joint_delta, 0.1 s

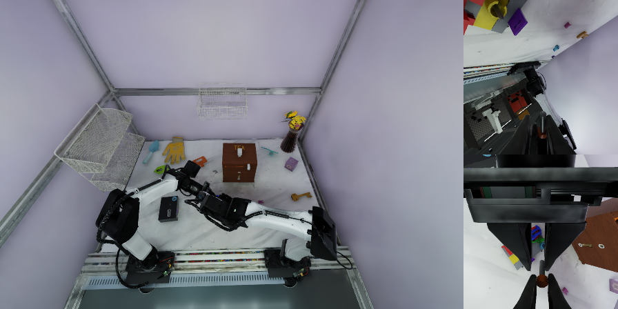R joints 69 84 67 -44 31 -1, 201 -6 178, 61 20 -76, 73 -51 45, 11. L joints -29 97 64 -41 62 -78, 219 11 158, -32 -83 -45, 73 -52 45, 17. Camera -109 -49 904, 63 -2 -78, -3 -100 0

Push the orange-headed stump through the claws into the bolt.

R498498498505498497493 L573513569301508669499
